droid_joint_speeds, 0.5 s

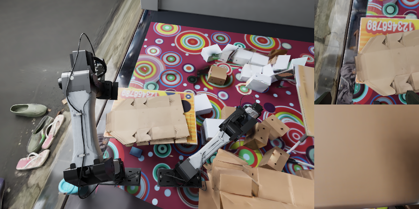R joints -50 160 121 -40 1 -48, 340 -564 56, 10 -15 -98, -5 -99 15, 53. L joints 13 76 98 -83 5 12, 276 191 506, 48 2 -87, 0 -100 -3, 92. Camera -116 -26 1067, 52 0 -85, 2 -100 2

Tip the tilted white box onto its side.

[0.13, 0.15, 0.20, 0.27, 0.03, -0.32, 0.44, 0.00, 0.00, 0.00, 0.00, 0.00, 0.00, 0.00]
